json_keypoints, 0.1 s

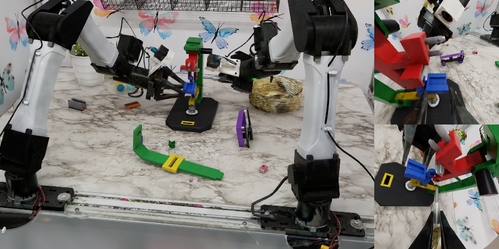R 430 -94 135, 56 68 -48, 68 -4 73, 12. L 403 17 108, -2 -98 -22, -98 6 -20, 35. Camera -722 -154 617, 87 12 -48, 14 -99 0
{"right": {"points": [362.8, -174.8, 192.7, 418.9, -92.8, 123.6, 440.6, -94.2, 146.8]}, "left": {"points": [404.8, 134.0, 134.7, 375.9, 18.7, 102.9, 429.3, 15.2, 113.9]}}

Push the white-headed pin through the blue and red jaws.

{"right": {"points": [362.6, -174.8, 192.6, 422.6, -92.9, 127.9, 436.4, -93.8, 142.7]}, "left": {"points": [406.0, 131.0, 126.9, 383.9, 16.1, 92.5, 427.2, 14.5, 97.6]}}
